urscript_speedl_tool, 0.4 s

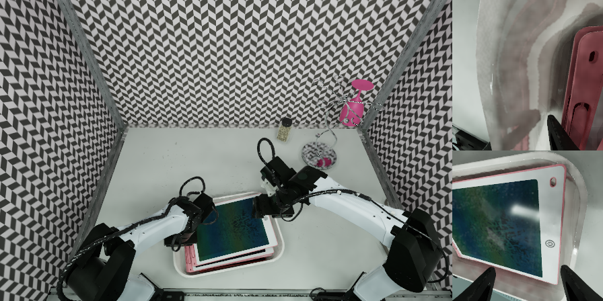R 122 758 354, -32 94 6, 94 31 17, 69. L -168 845 302, -34 94 8, 93 32 17, 34. Camera 882, 0 77 63, 100 0 0

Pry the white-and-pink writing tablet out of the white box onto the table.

speedl(in_tool([-0.007, -0.011, 0.023, -0.18, 0.00, -0.10]), a=5) # right
rq_move(50) # right
speedl(in_tool([-0.005, 0.006, 0.001, -0.06, -0.04, -0.02]), a=5) # left
rq_move(173) # left
